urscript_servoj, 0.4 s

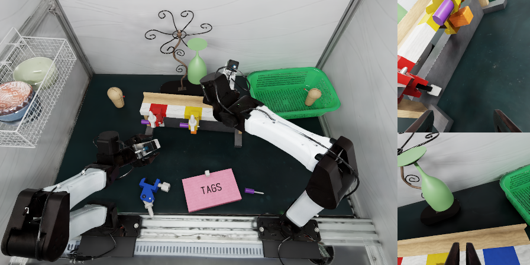R joints 45 94 82 -23 39 40, 398 -60 288, 89 0 -45, -12 -96 -24, 9. L joints -6 64 14 18 35 57, 274 183 104, 63 -64 -44, -76 -38 -53, 67. Camera -153 -1 861, 54 1 -84, 2 -100 0
servoj([0.7793, 1.6322, 1.4276, -0.4035, 0.6805, 0.6968]) # right
rq_move(230) # right
servoj([-0.1029, 1.1177, 0.2412, 0.3066, 0.6111, 0.9908]) # left
rq_move(70) # left

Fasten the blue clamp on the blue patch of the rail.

servoj([0.6251, 1.5094, 1.3175, -0.4796, 0.4451, 0.5118]) # right
rq_move(233) # right
servoj([-0.3409, 1.0539, 0.3661, -0.2104, 0.4078, 0.4699]) # left
rq_move(67) # left
